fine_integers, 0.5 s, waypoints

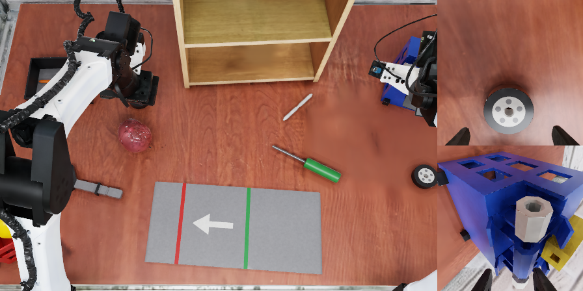R 452 -419 133, 52 -49 -70, 68 -25 69, 38. L 474 205 44, 24 -4 -97, -16 -99 0, 74. Camera 22 22 855, 37 0 -93, 0 -100 0
45156,-41922,13285,20059,12369,2562,3815,47420,20506,4427,30845,-2422,3886,7387

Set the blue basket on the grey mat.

46639,-42413,13125,19975,12277,3097,3796,48058,20618,2239,30948,-2353,3874,7392
